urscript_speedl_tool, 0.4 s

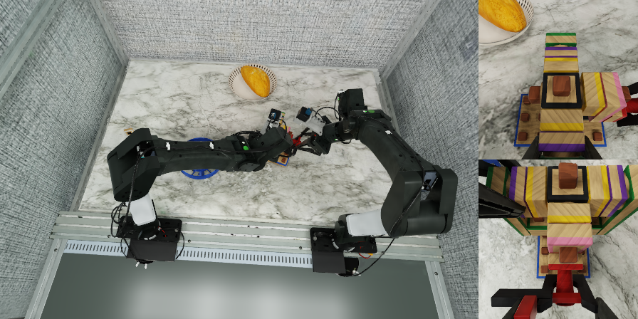R 206 720 444, -60 76 25, 39 1 92, 55. L 98 714 444, 30 62 73, 92 1 -39, 31. Camera 865, 0 89 46, 100 0 0

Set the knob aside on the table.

speedl(in_tool([0.004, 0.000, -0.003, 0.01, 0.01, 0.00]), a=5) # right
rq_move(64) # right
speedl(in_tool([0.000, 0.001, -0.004, 0.00, 0.00, 0.00]), a=5) # left
rq_move(114) # left
